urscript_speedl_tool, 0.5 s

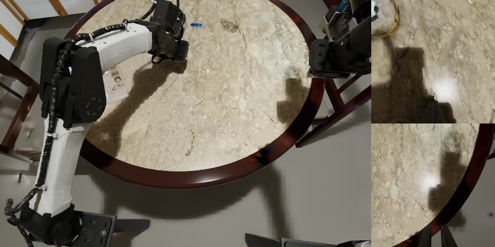R 287 380 316, -1 95 32, 99 4 -10, 13. L -48 528 551, 29 81 52, 92 -8 -39, 1. Camera 549, -5 89 45, 100 6 0

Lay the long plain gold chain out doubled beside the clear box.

speedl(in_tool([0.000, 0.000, 0.000, 0.00, 0.00, 0.00]), a=5) # right
rq_move(221) # right
speedl(in_tool([0.003, 0.000, 0.005, 0.00, 0.00, -0.01]), a=5) # left
rq_move(255) # left
